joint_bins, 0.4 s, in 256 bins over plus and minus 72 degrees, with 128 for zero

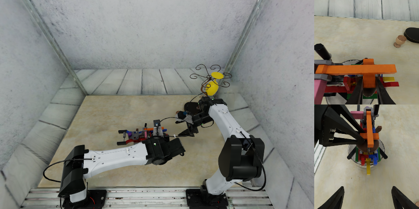R joints -1 97 81 -80 -51 -97, 290 -177 201, -4 78 -63, 100 6 2, 74. L joints -72 111 93 -50 -56 -68, 263 -61 194, 85 5 -52, 10 -99 5, 18. Camera -55 -55 792, 66 -1 -75, -1 -100 0

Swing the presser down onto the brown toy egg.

128 128 128 128 128 128 192 128 128 128 128 128 127 43
